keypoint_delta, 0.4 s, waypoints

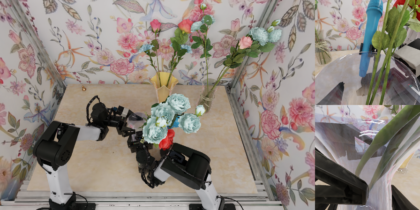R -86 752 443, -20 -2 98, 98 -1 20, 74. L -85 700 449, 98 0 -18, -18 1 -98, 69. Camera 879, 0 78 63, 100 0 0

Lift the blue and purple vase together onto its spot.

R505499497506499502494497498 L502500501500500502500500490
